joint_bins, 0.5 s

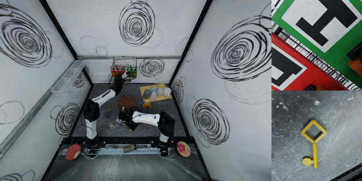R joints 67 98 69 -62 -1 107, 114 -27 83, 0 1 -100, -64 -77 0, 46. L joints -29 116 97 16 -30 48, 572 82 332, 100 1 -3, -2 -65 -76, 25. Camera -121 -57 892, 64 -1 -77, -1 -100 1

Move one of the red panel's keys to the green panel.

128 128 128 128 128 128 123 128 121 121 128 130 128 39
